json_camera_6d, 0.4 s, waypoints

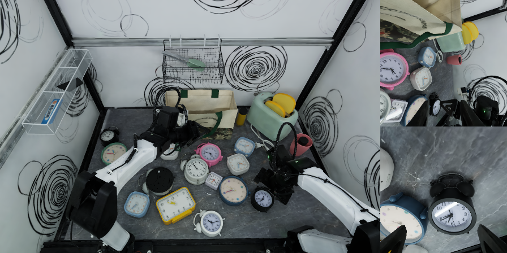R 308 253 825, -8 52 85, 76 58 -28, 93. L 48 26 808, 79 -4 61, 51 -51 -69, 41. Camera 886, 0 -64 -77
{"right": {"position": [0.308, 0.253, 0.825], "rotation": [0.640, -0.625, 0.447, 0.764, 0.582, -0.280], "gripper": 0.093}, "left": {"position": [0.048, 0.026, 0.808], "rotation": [-0.340, -0.860, 0.380, 0.510, -0.508, -0.694], "gripper": 0.041}}

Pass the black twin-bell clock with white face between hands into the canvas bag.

{"right": {"position": [0.313, 0.258, 0.829], "rotation": [0.638, -0.639, 0.431, 0.768, 0.571, -0.291], "gripper": 0.094}, "left": {"position": [0.047, 0.027, 0.809], "rotation": [-0.341, -0.860, 0.378, 0.509, -0.508, -0.695], "gripper": 0.040}}
